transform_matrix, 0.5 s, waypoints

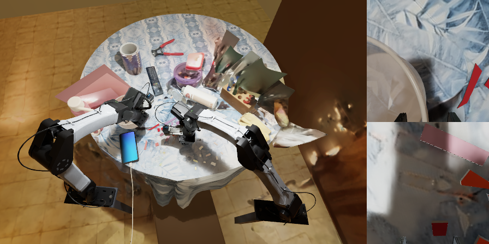R 287 24 19, -5 18 -98, 100 2 -5, 42. L 360 232 87, 44 -10 -89, -51 -85 -16, 37. Camera -108 3 924, 48 3 -88, 8 -100 1
right matrix: -0.012 0.999 -0.049 0.287 0.983 0.021 0.183 0.024 0.184 -0.046 -0.982 0.019; gripper: 0.042
left matrix: 0.740 -0.509 0.440 0.360 -0.524 -0.846 -0.097 0.232 0.422 -0.159 -0.893 0.087; gripper: 0.037

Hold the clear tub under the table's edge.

right matrix: -0.021 1.000 -0.012 0.346 0.975 0.023 0.220 -0.019 0.221 -0.007 -0.975 0.051; gripper: 0.056
left matrix: 0.752 -0.513 0.414 0.365 -0.527 -0.845 -0.091 0.235 0.397 -0.150 -0.906 0.061; gripper: 0.036
